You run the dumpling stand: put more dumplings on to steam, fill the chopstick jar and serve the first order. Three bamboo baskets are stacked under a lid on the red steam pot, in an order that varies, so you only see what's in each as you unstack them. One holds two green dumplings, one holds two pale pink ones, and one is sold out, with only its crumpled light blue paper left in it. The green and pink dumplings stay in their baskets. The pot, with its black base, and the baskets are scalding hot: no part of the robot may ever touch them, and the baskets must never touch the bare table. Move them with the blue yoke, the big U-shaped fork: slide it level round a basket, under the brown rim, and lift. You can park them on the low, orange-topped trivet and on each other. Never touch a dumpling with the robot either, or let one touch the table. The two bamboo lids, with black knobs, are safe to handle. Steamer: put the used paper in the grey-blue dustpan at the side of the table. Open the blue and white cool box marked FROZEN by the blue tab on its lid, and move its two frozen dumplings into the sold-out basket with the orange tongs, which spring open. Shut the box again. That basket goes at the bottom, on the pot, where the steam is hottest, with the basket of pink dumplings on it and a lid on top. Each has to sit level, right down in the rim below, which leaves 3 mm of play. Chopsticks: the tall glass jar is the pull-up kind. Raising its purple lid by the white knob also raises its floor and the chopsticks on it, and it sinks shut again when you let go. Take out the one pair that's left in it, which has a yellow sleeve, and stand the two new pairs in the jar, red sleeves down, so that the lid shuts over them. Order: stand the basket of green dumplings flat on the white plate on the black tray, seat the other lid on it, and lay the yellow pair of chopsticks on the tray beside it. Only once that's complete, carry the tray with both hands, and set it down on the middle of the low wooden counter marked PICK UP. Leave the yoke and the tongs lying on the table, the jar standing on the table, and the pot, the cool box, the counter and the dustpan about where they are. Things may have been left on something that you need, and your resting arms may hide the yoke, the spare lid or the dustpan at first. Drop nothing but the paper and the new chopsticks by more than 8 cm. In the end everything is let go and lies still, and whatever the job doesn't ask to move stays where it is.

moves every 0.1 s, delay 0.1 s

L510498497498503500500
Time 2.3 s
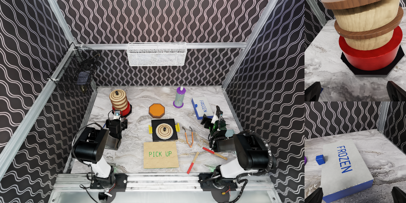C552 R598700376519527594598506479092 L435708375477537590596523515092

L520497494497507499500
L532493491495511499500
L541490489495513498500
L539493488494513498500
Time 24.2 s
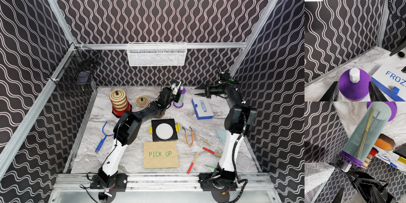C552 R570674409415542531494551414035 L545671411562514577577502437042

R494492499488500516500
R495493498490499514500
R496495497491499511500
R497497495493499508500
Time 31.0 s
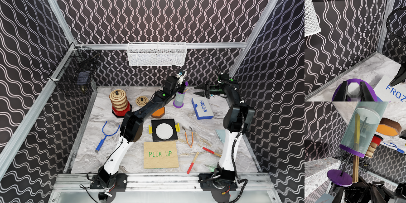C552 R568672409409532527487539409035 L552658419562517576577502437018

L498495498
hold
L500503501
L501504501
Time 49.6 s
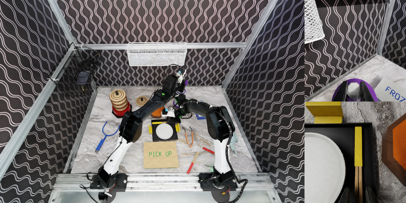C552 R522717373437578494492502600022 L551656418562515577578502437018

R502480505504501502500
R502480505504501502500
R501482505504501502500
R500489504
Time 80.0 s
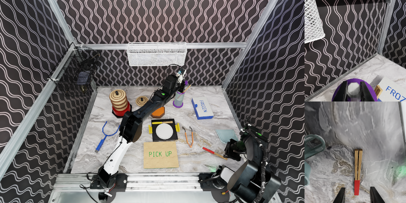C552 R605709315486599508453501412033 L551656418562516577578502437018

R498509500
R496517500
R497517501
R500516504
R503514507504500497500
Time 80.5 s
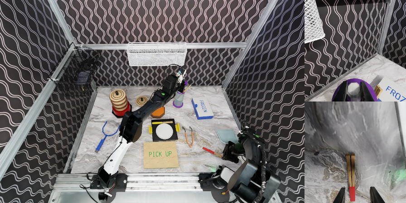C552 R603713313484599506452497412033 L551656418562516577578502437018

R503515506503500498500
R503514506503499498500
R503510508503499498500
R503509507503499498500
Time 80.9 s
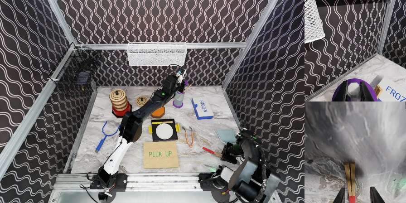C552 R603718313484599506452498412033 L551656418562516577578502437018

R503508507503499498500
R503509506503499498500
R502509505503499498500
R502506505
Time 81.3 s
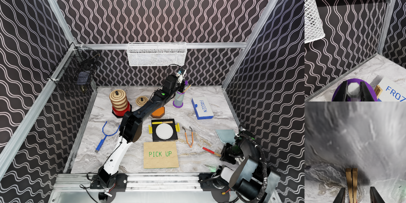C552 R603720313485599507452499412033 L551656418562516577578502437018

R502504505
R503501506
R502501505
R501501504
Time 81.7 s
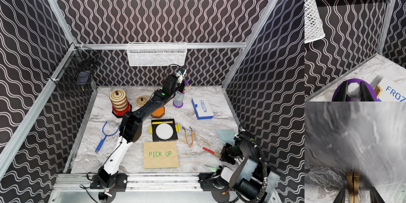C552 R604721313486599508452500412033 L551656418562516577578502437018

R501501504
R501501504501499499473
R501501503501500500473
R501501503501500500487
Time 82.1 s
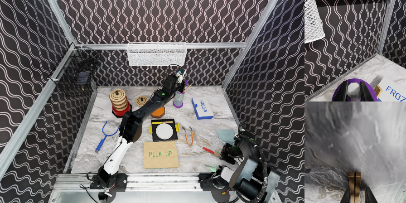C552 R604721314486599508452500412015 L551656418562516577578502437018

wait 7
R500488500
R499476499
R499461505503498499490
R498450511506496497490
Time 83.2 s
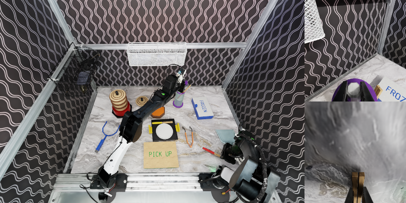C552 R604719314486599508452501412011 L551656418562516577578502437018

R493456517510492496490
R487466519513489495490
R485474521515488495490
R487475526518488494490
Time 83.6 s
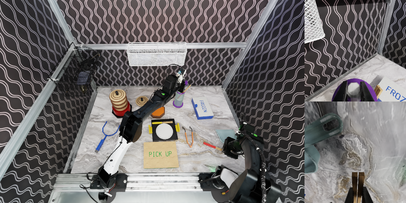C552 R602707319491598518462513409011 L551656418562516577578502437018

R490473531521488493490
R492471537523487492490
R493470540525486492490
R494469542526486492490
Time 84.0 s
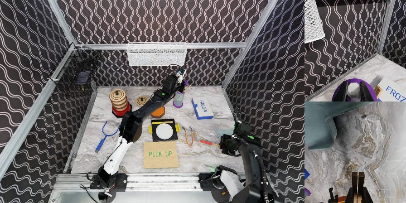C552 R598702325494595531476529407011 L551656418562516577578502437018

R495467543527486491490
R495465543527484490490
R494464543527483490490
R494464543528483490490
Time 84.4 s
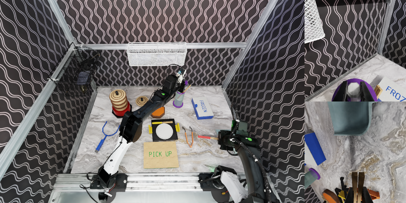C552 R595696334495587548491548413011 L551656418562516577578502437018

R494463544529482489490
R493462544529482489490
R492462544529481489490
R492460544530481489490
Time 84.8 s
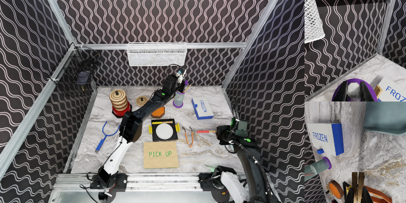C552 R593690343494577564507564424011 L551656418562516577578502437018

R492459545531481488490
R491457545531480488490
R490456545531480488490
R489454545532480487490
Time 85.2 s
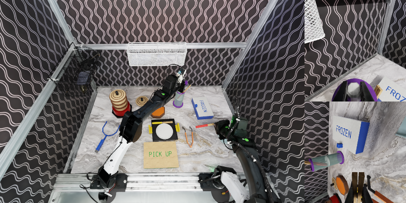C552 R592684353489563577523577440011 L551656418562516577578502437018

R489453545533480487490
R489451544534480487490
R488449544535480487490
R487448543535480486490
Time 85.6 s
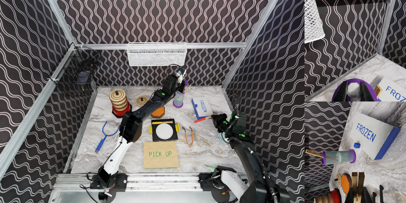C552 R589680364480550584537583459011 L551656418562516577578502437018

R486447542536480486490
R486446541536480486490
R486443541537480486490
R486439541538480485490
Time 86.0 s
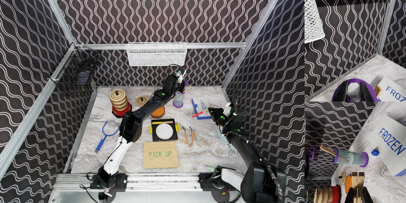C552 R586677376470536588548586481011 L551656418562516577578502437018

R485434542540480485490
R484430542542480485490
R483432541542480485490
R483435539541480485490
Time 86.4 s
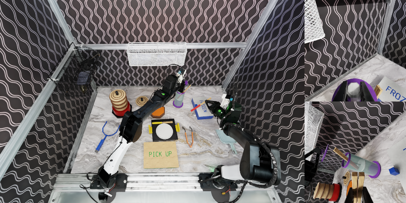C552 R583672389457520588555583507011 L551656418562516577578502437018

R481437537540481485490
R479439536540481485490
R477443534539481485490
R478448531537482486490
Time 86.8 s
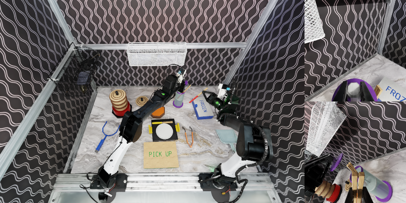C552 R579664403444503583557574536011 L551656418562516577578502437018

R482455519531486488490
R484459514528488489490
R486463510525489490490
R487465511523490491490
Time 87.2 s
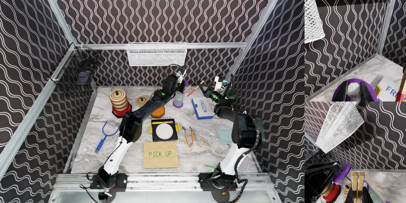C552 R574659412434492575556561556011 L551656418562516577578502437018

R489471509521492492490
R490474505518493493490
R491475503517494494490
R492475503516495494490
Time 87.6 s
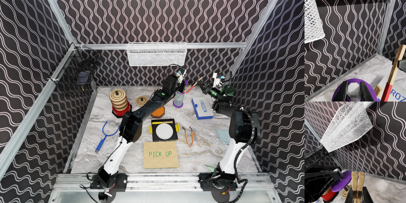C552 R572656416429488569554553565011 L551656418562516577578502437018

R492476503516495494490
R492477504515495494490
R493478504515495495490
R494479501514496495490
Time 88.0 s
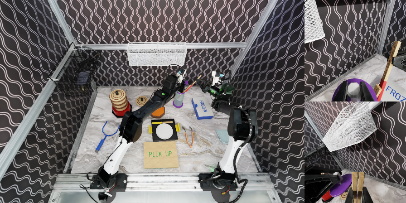C552 R571655419426486566553549569011 L551656418562516577578502437018

R495480498513497496490
R496480496511498496490
R496480496511498496490
R496481496511498497490
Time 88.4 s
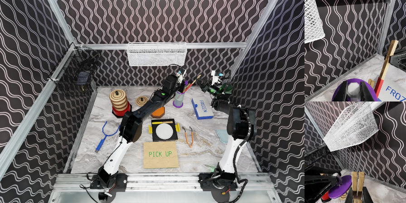C552 R570655419425485565553547571011 L551656418562516577578502437018

R496480497511498497490
R497483497509499497490
R498489498506499498490
R500496499503500499490
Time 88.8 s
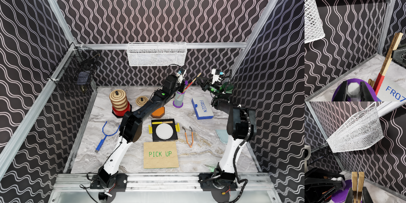C552 R569651419424482563553540575011 L551656418562516577578502437018

hold
hold
hold
hold
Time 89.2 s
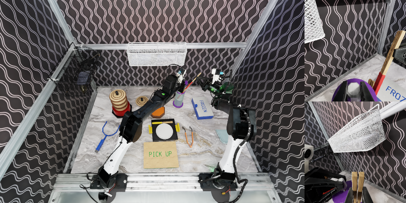C552 R569650418424481562553538576011 L551656418562516577578502437018

hold
R497510502
R493519503
R490526503
R490530503497501501490
R491530501497502501490
R492529500498503501490
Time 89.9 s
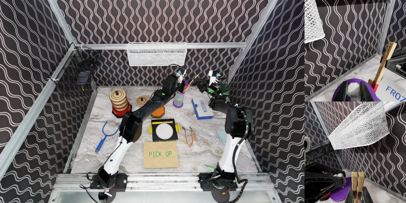C552 R566655419422481560551537578011 L551656418562516577578502437018

R492528499498504501490
R492529499498504501490
R492528499499503501490
R492527499499503501490
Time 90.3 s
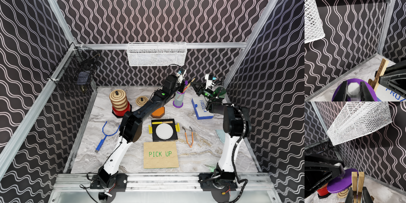C552 R562662418422482560551538577011 L551656418562516577578502437018

R493527499499504501490
R493526498499504501490
R498512498499503501490
R502500499
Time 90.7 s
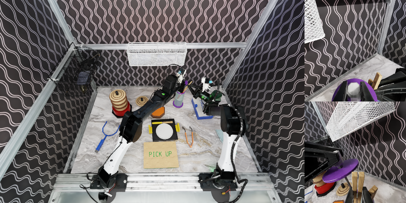C552 R558668417422482560551538577011 L551656418562516577578502437018

R505496499500503501518
R505496500500503501518
R505496499500503501515
R505496499
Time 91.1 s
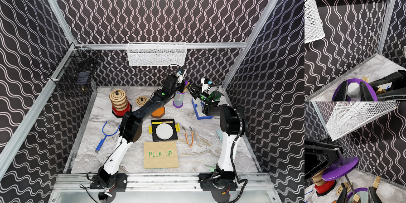C552 R558668417422482560551538577027 L551656418562516577578502437018

R505496499500503501500
R504496499
R509489492501502501500
R515482485503501501500
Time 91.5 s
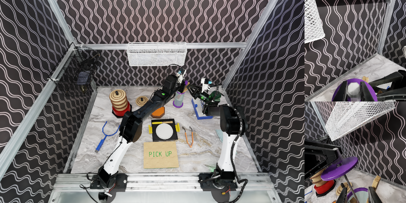C552 R558669417423482561552538577027 L551656418562516577578502437018

R519480481504500500500
R523482481504499500500
R517489484502498500500
R512495485500497500500
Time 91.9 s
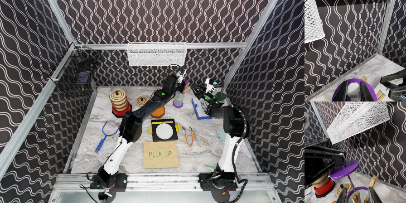C552 R565664414425480563554536576027 L551656418562516577578502437018

R508497486499496500500
R507496487499496500500
R505495490500497500500
R502498493
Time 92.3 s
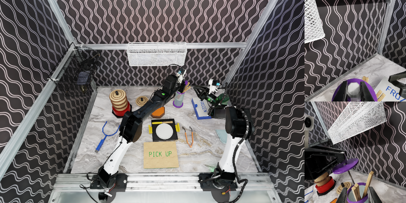C552 R568664411425480563554536576027 L551656418562516577578502437018

R499502496498497500500
R499505499497497500500
R498508500496498500500
R499509501496498500500
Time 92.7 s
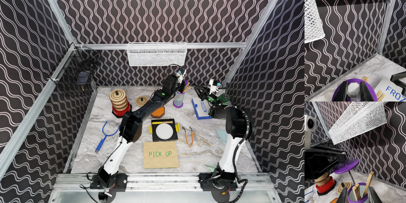C552 R568664411425479562553536577027 L551656418562516577578502437018

R499508501496498500500
R499508501496498500500
R499508501496498500500
R499508501496498500500
R499508501496498500500
R499507501496498500500
R499506501497498500500
R500505501
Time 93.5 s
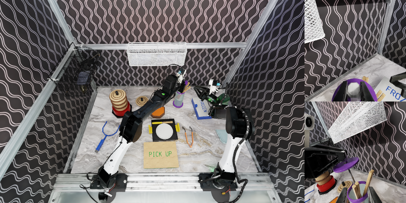C552 R568665411424481562553537576027 L551656418562516577578502437018

R500503501
R501502501
R501502502
hold
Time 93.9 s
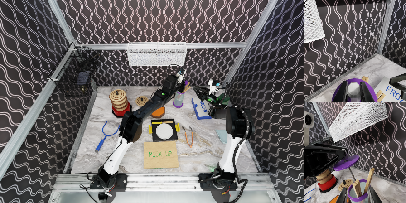C552 R568666411423482561552538577027 L551656418562516577578502437018

hold
hold
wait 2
L500508500501500499500
L500515501
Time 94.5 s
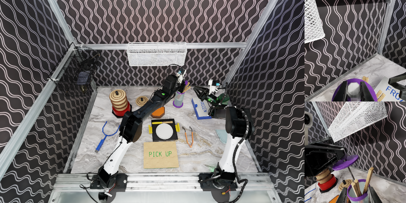C552 R568666411423482561552538577027 L551656418562516577578502437018

L501524501
L500524501
L501531501
L501537502500500500500
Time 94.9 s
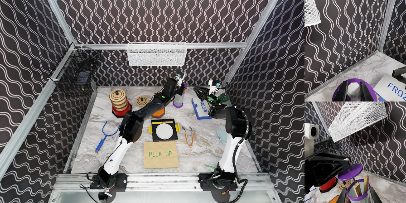C552 R568666411423482561552538576027 L551664419562516577578502437018

L502541502499500501500
L502545503
L501541502
L501535501
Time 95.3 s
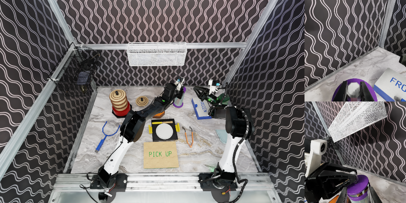C552 R568666411423482561552538576027 L551674419562516577578502437018

L500528501
L500531500497500502500
L499518499498500502500
L499506499498500502500
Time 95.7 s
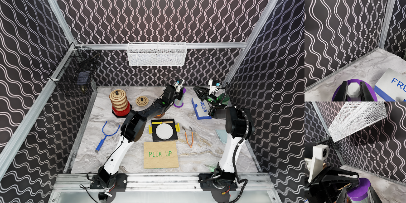C552 R568666411423482561552538576027 L551675419562513577578502437018

L499507499498500502500
L499507499497500502500
L499507499497500502532
L499507499497500502532
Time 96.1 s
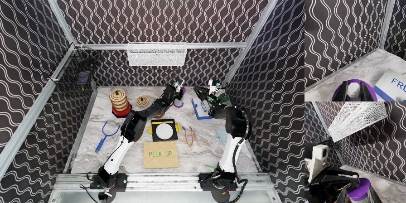C552 R568666411423482561552538576027 L551675419562513577578502437024

L498507499498500502519
L497507500498499502500
L497507500498499502500
L497507500498499502500
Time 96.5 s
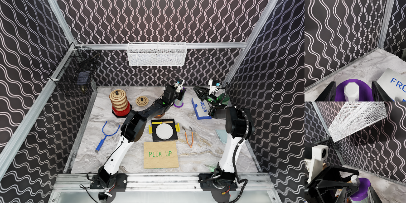C552 R568666411423482561552538576027 L552675419563513577577502437050

L491493493500499500500
L484477485503499498500
L478472477503499497500
L477469476503499497500
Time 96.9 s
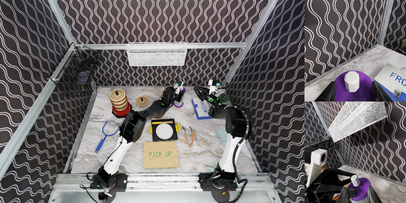C552 R568666411423482561552538577027 L549678415562517577577502437050

L483466482505499495500
L486463486506499494500
L487466488506499494500
L488470488505499495500
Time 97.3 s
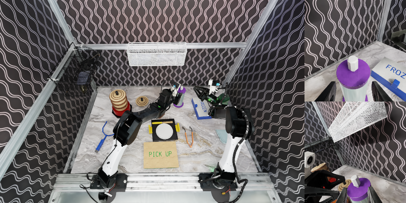C552 R568666411423482561552538577027 L544676409562519576577502437050

L492475493505499496500
L496478498505499496500
L499482501504499496500
L499486501503499497500
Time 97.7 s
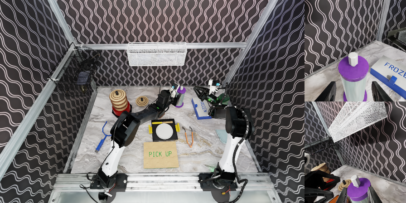C552 R568666411423482561552538577027 L542675407562519576577502437050

L499489502503499497500
L500492502502499498500
L500492502502499498500
L500492502502499498500
L500492502502499498500
L500492502502499498500
L500492502502499498500
L500492502
L500492502
L500493501
L500494501
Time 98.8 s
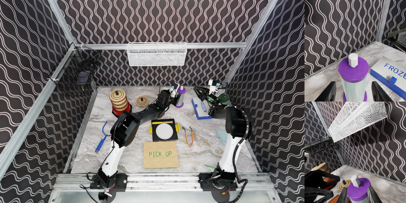C552 R568666411423482561552538577027 L542675407562518576577502437050

L500495501
L500496501
L500496501
L500497501
L500497501
L500497500
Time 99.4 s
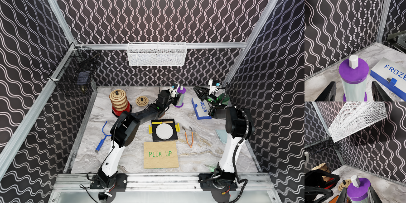C552 R568666411423482561552538577027 L542674407562517577578502437050

hold
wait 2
R501503498499503498500 L491496500499499500500
R503507497498506496500 L481492499497497501500
R504513494496509493500 L468488498495495502500
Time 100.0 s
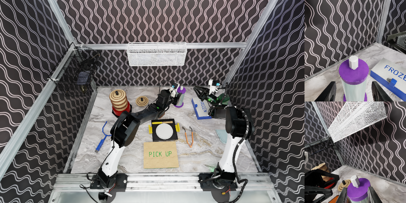C552 R568666411424482562553538576027 L542673407562516577578502437050

R505515491494511490500 L456486496493493503500
R504508490496511490500 L455491497492492504500
R504507490497511489500 L454499497490492505500
R504512490496512489500 L454508495487492506500
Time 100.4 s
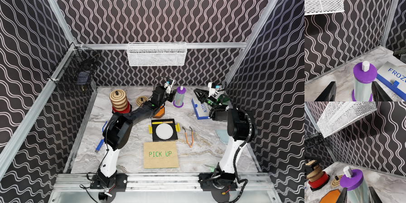C552 R570671410430491570563538568027 L532663407557516580581500442050

R503518490494512488500 L451514493485491507500
R503519489493512488500 L448513494485491507495
R503517489494512487500 L448510493486491507495
R501517487494511487500 L448511492486491507500
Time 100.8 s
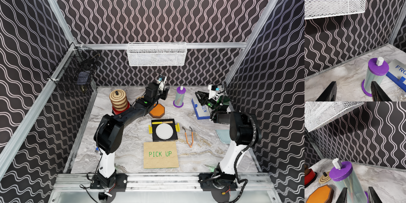C552 R574676409440501580575534556027 L518659406550524583586498449047

R499511489496507490500 L463517492487493506500
R499512489496507490512 L463520492487494506500
R500512488496508490512 L460522492486493507500
R499514486495509489507 L452519491485492507500
